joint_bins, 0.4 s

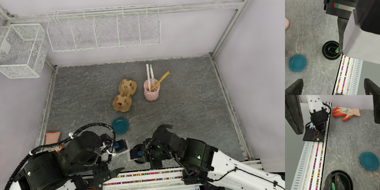R joints 61 64 62 -38 -25 -21, 98 13 263, -4 81 -58, 100 6 1, 6. L joints -56 63 86 -77 13 13, 105 79 315, 12 -59 -80, -96 -26 6, 90. Camera 54 -17 895, 43 -2 -90, -9 -100 -2

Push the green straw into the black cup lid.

126 127 119 136 124 127 14 128 128 128 128 128 128 251
